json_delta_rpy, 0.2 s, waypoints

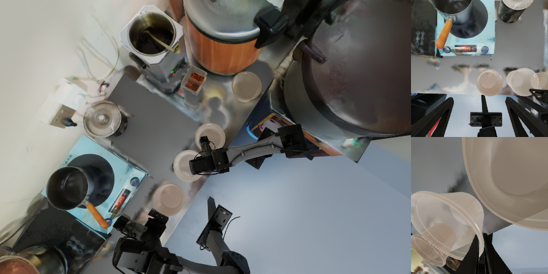R 213 -7 86, 22 17 -96, -69 -66 -28, 9. L 270 275 303, 45 -1 -89, 0 -100 1, 92. Camera 205 -9 1055, 7 -11 -99, -85 -53 0

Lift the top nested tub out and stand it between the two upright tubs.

{"right": {"position": {"x": -3.4, "y": 4.2, "z": -9.6}, "rotation": {"roll": 1.2, "pitch": 0.6, "yaw": 1.0}, "grip": 0.08}, "left": {"position": {"x": 0.1, "y": 0.0, "z": 0.0}}}
